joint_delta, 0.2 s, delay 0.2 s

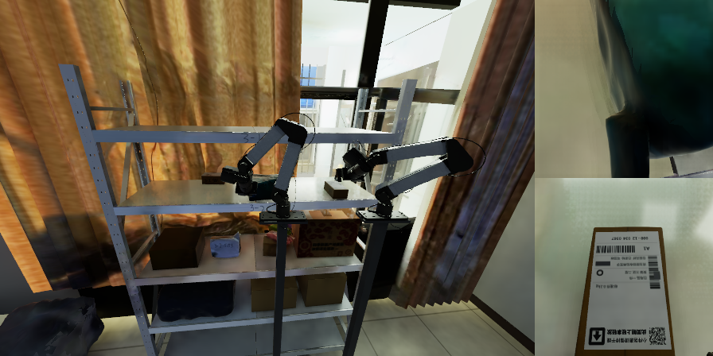R joints 59 41 23 -33 42 41, 198 -120 125, 81 6 -58, 6 -100 -2, 91. L joints 76 75 29 -34 45 78, 165 392 54, 72 -6 -69, -11 -99 -2, 14. Camera -731 337 449, 94 -4 -33, -4 -100 1

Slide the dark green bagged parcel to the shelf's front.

R500500500500500500501 L517506501482519532493
